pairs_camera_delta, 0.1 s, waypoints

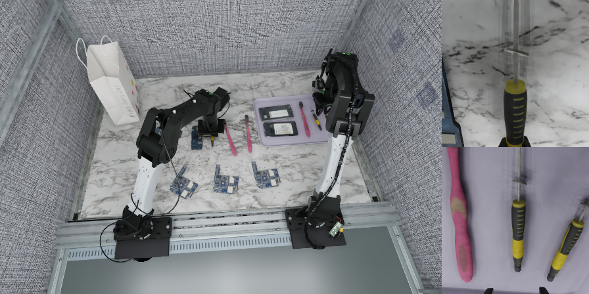R 429 -149 1016, 4 61 79, 98 -18 8, 30. L -37 -41 1017, 3 48 88, 100 -4 -1, 9. Camera 902, -2 -48 -88

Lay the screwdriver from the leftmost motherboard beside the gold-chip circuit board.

R: position x=+0 y=+0 z=+0 rotation rx=-0.2 ry=+0.1 rz=+0.0 grip=+1 | L: position x=-2 y=+5 z=+9 rotation rx=-0.1 ry=-1.0 rz=-0.6 grip=-9
